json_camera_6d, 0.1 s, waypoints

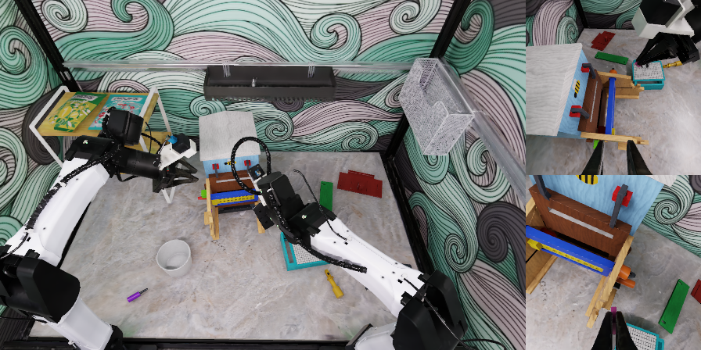R 12 66 800, -24 -15 96, 85 -51 14, 4. L -174 0 744, 78 20 59, 20 82 -54, 21. Camera 885, 0 -65 -76
{"right": {"position": [0.012, 0.066, 0.800], "rotation": [-0.463, -0.849, -0.255, 0.852, -0.506, 0.136], "gripper": 0.004}, "left": {"position": [-0.174, 0.000, 0.744], "rotation": [0.593, -0.539, -0.598, 0.198, 0.818, -0.540], "gripper": 0.021}}

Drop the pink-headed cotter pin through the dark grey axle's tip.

{"right": {"position": [0.009, 0.018, 0.810], "rotation": [-0.247, -0.854, -0.459, 0.941, -0.324, 0.097], "gripper": 0.000}, "left": {"position": [-0.174, 0.000, 0.745], "rotation": [0.600, -0.540, -0.591, 0.204, 0.817, -0.540], "gripper": 0.022}}
